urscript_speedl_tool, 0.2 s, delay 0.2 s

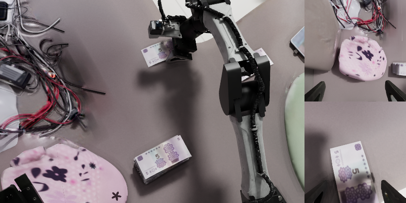R 47 922 503, -56 82 -5, -11 -1 99, 86. L -270 646 42, -22 88 42, 86 -2 50, 94. Camera 950, 0 94 33, 100 0 0

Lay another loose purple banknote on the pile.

speedl(in_tool([-0.025, -0.006, 0.031, 0.04, 0.00, 0.05]), a=5) # right
rq_move(22) # right
speedl(in_tool([0.000, 0.000, 0.000, 0.00, 0.00, 0.00]), a=5) # left
rq_move(0) # left
